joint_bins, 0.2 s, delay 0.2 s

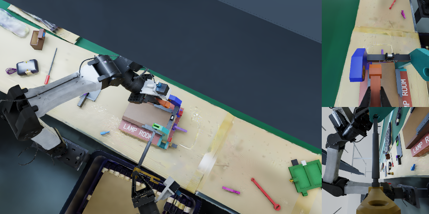R joints 101 103 40 61 52 90, 49 54 187, 66 75 -1, 0 -1 -100, 20. L joints -29 95 79 -46 37 47, 298 106 185, 4 -70 -71, -100 -7 2, 14. Camera 64 -26 1053, 24 12 -96, 45 -89 0

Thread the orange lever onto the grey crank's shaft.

128 128 128 128 128 128 0 128 128 128 128 128 128 0
